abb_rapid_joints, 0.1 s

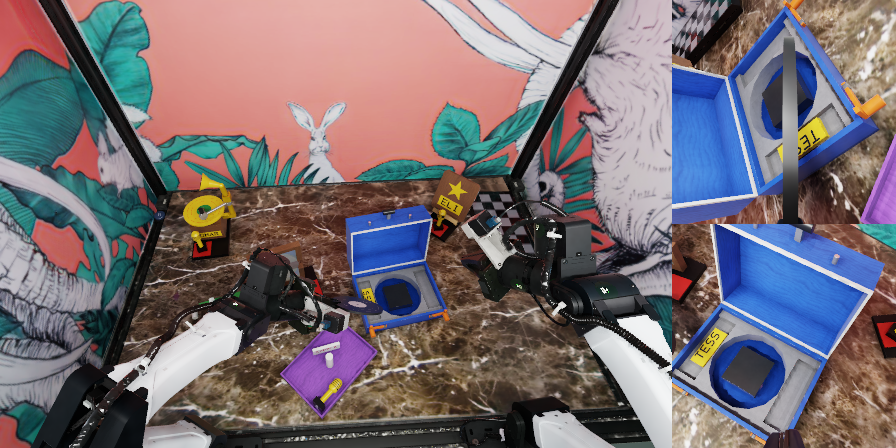R joints 6 54 57 -45 -21 -24, 269 -212 255, 65 43 -63, 61 -79 9, 0. L joints -30 76 39 -3 34 78, 255 45 138, 27 -80 -54, -71 21 -67, 4. Camera -86 54 827, 63 -3 -78, -6 -100 -1
T_ROB_R: MoveAbsJ [6.4,53.8,57.2,-44.9,-21.3,-24.2], vmax, fine, tool0;
T_ROB_R: g_MoveTo 0.0;
T_ROB_L: MoveAbsJ [-29.8,76.2,39.0,-3.0,33.6,77.7], vmax, fine, tool0;
T_ROB_L: g_MoveTo 4.3;

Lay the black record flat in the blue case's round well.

T_ROB_R: MoveAbsJ [6.4,53.9,57.2,-44.8,-21.3,-24.2], vmax, fine, tool0;
T_ROB_L: MoveAbsJ [-35.5,82.3,43.0,6.0,22.1,86.2], vmax, fine, tool0;
T_ROB_L: g_MoveTo 0.0;
